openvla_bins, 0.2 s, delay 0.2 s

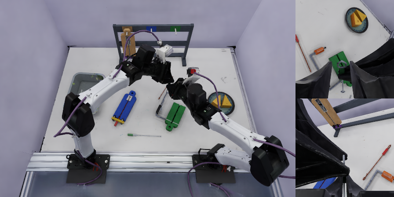R 102 -60 884, -42 -66 63, 84 -1 55, 8. L 101 -95 874, 82 -3 58, 53 45 -72, 33. Camera 966, -1 -46 -89

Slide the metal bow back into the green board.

129 128 129 126 129 128 0 123 136 138 140 142 149 101
